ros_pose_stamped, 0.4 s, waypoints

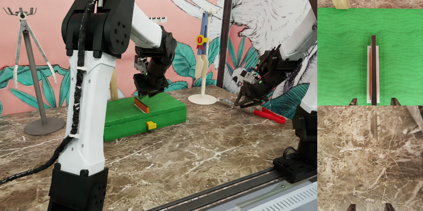R 321 -343 65, 56 30 -78, -5 -92 -39, 28. L 392 28 135, 63 4 -78, 9 -100 2, 34. Camera -320 291 410, 84 -37 -38, -40 -91 0
right_pose: {position: {x: 0.3208, y: -0.3433, z: 0.0649}, orientation: {x: -0.939, y: 0.083, z: -0.280, w: 0.182}}
right_gripper: {position: 0.0284}
left_pose: {position: {x: 0.3919, y: 0.0276, z: 0.1345}, orientation: {x: -0.942, y: -0.046, z: -0.334, w: 0.005}}
left_gripper: {position: 0.0340}

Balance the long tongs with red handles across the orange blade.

right_pose: {position: {x: 0.2852, y: -0.4818, z: 0.0657}, orientation: {x: -0.962, y: 0.053, z: -0.266, w: -0.008}}
right_gripper: {position: 0.0288}
left_pose: {position: {x: 0.3919, y: 0.0276, z: 0.1341}, orientation: {x: -0.942, y: -0.046, z: -0.334, w: 0.005}}
left_gripper: {position: 0.0343}
